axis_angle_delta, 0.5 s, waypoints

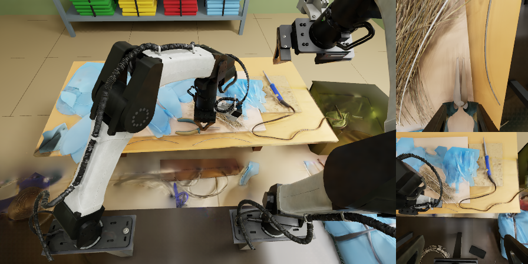R 275 -269 321, 46 1 -89, 0 -100 -1, 94. L 322 -76 41, -2 2 -100, -99 11 2, 37. Camera -108 -19 586, 59 -5 -81, -6 -100 2

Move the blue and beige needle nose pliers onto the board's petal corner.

left position: 0.1 -0.2 -2.2; rotation: -0.54 -0.84 -0.01 1.1; gripper: 3.6
